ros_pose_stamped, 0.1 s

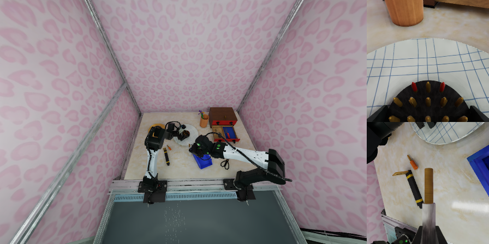R 201 28 159, 33 59 -74, -17 -73 -66, 12. L 439 53 27, 29 -85 -45, -94 -33 1, 76. Camera -134 87 887, 64 -1 -77, -2 -100 -1
right_pose: {position: {x: 0.2006, y: 0.0285, z: 0.1595}, orientation: {x: -0.922, y: 0.140, z: -0.130, w: 0.338}}
right_gripper: {position: 0.0123}
left_pose: {position: {x: 0.4394, y: 0.0534, z: 0.0265}, orientation: {x: 0.694, y: -0.491, z: 0.428, w: 0.307}}
left_gripper: {position: 0.0756}

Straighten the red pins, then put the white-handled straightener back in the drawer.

right_pose: {position: {x: 0.2006, y: 0.0284, z: 0.1595}, orientation: {x: -0.922, y: 0.140, z: -0.129, w: 0.337}}
right_gripper: {position: 0.0000}
left_pose: {position: {x: 0.4395, y: 0.0536, z: 0.0264}, orientation: {x: 0.694, y: -0.491, z: 0.428, w: 0.307}}
left_gripper: {position: 0.0669}
